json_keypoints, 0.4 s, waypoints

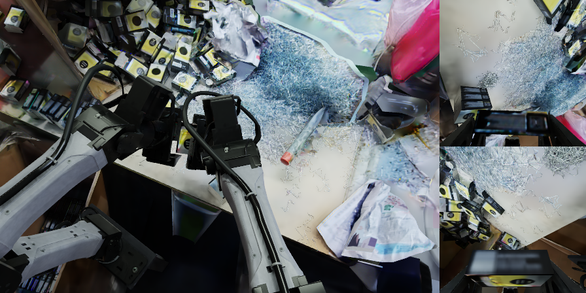R 306 188 156, 15 63 -76, -79 -39 -47, 72. L 288 217 163, 50 -8 -86, 81 39 44, 77. Camera 89 -42 800, 34 24 -91, 58 -81 0
{"right": {"points": [289.0, 112.2, 247.7, 343.0, 205.5, 177.8, 270.0, 169.7, 134.3]}, "left": {"points": [227.7, 226.0, 266.5, 327.5, 235.7, 184.5, 248.5, 197.8, 141.8]}}

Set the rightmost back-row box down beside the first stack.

{"right": {"points": [288.8, 111.5, 247.6, 340.7, 204.5, 176.8, 270.6, 170.2, 135.5]}, "left": {"points": [221.7, 226.3, 278.5, 326.5, 240.0, 198.7, 235.6, 196.8, 150.1]}}
